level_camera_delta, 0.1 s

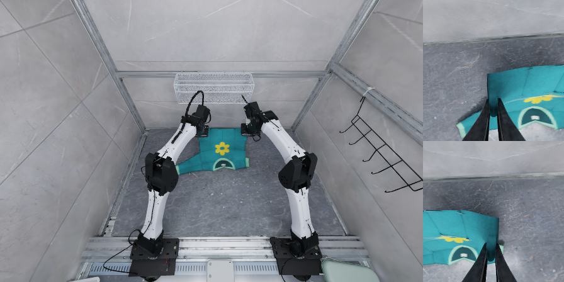R 206 622 580, -3 87 48, 100 4 -1, 11. L -67 625 581, -2 84 55, 100 5 -4, 11. Camera 799, 0 77 64, 100 0 0

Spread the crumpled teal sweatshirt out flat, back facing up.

R502438516526502491489 L495435517522500489489
